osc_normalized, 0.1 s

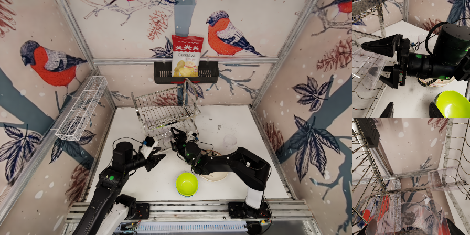R 348 84 204, 85 53 0, -8 12 -99, 71. L 202 136 265, 51 -79 -35, -82 -57 10, 38. Camera -111 62 898, 64 0 -77, -1 -100 -1

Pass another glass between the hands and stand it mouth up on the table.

[-0.070, -0.038, 0.021, 0.019, 0.027, 0.016, 0.33, 0.000, 0.000, 0.000, 0.000, 0.000, 0.000, 0.16]
